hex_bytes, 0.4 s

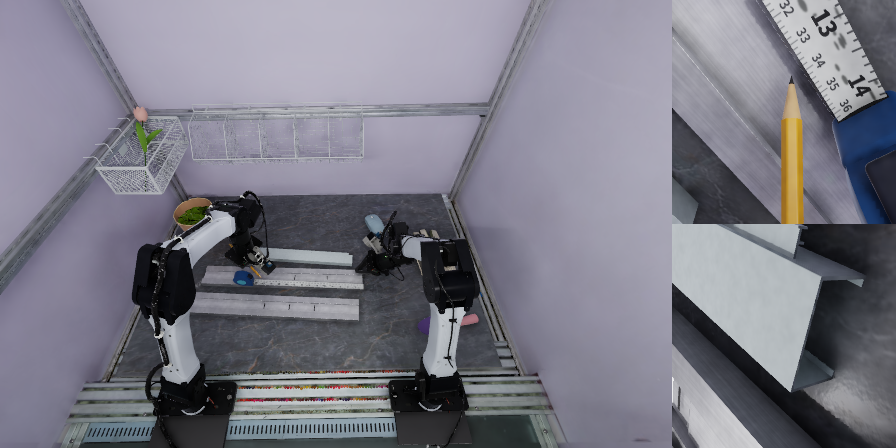R 77 847 492, -78 62 4, 62 77 16, 0. L -285 800 490, -7 100 3, -56 -2 -83, 6. Camera 877, 0 77 63, 100 0 0

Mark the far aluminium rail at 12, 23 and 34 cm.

8008008007F38057F7FFF81380D8E5800800800FFF
